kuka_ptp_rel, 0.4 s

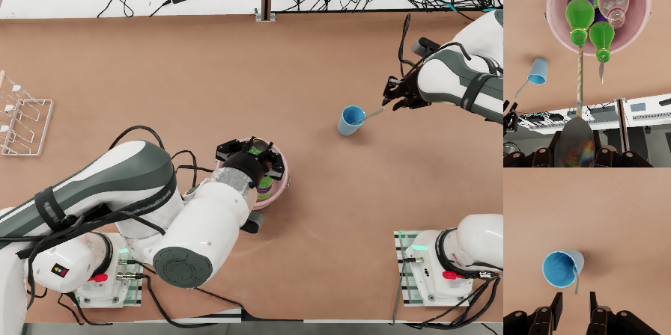R joints -8 -22 27 -149 28 134 19, 412 -355 233, 8 21 -97, -36 -90 -23, 34. L joints -28 -39 -45 -141 20 145 112, 205 37 428, 71 -29 -64, 37 93 -1, 38. Camera -47 49 1027, 32 1 -95, -1 -100 -2

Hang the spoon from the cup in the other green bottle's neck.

R: PTP_REL {A1 0.05, A2 0.12, A3 -0.23, A4 0.26, A5 0.00, A6 -0.40, A7 -0.03}
R: GRIP(33.7)
L: PTP_REL {A1 -0.47, A2 0.24, A3 0.32, A4 -0.10, A5 0.92, A6 -0.04, A7 -0.50}
L: GRIP(0.0)
